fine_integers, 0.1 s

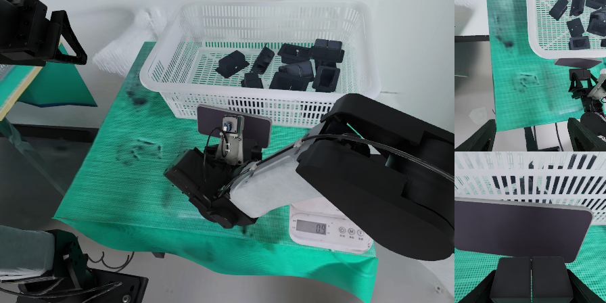R 320 90 28, 93 -5 -36, -4 -100 2, 66. L 268 343 288, 44 -15 -88, -6 -99 14, 78. Camera -79 -7 565, 58 18 -79, 18 -98 -9
32000,8992,2841,25593,-405,17496,6621,26805,34290,28761,29100,-379,6859,7767

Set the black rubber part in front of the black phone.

33134,8960,3040,25910,-99,17337,5356,26801,34317,28755,29102,-368,6859,7730
